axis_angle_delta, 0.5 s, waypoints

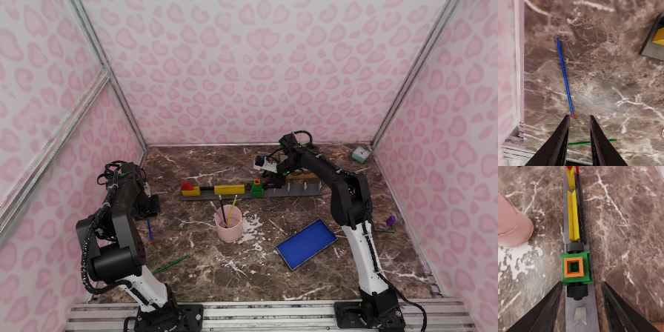R 469 -11 72, 2 65 -76, 100 -8 -4, 57. L 311 418 86, 10 5 -99, 28 -96 -2, 29. Camera -117 58 883, 63 0 -77, -1 -100 -1

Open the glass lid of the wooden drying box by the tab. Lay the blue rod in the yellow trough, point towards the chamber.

right position: 3.9 -10.2 6.2; rotation: -0.05 -0.06 -1.00 44.1; gripper: 5.9
left position: -2.9 2.1 -2.1; rotation: -0.36 0.58 0.73 9.0; gripper: 2.8
